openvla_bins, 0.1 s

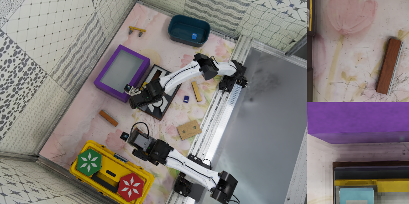R -77 -7 1187, -38 7 92, 49 -83 27, 26. L -65 200 1011, -37 10 92, 44 -85 27, 46. Camera 1189, 0 -31 -95

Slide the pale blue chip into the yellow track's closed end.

130 129 128 129 129 126 0 128 128 128 128 128 128 133
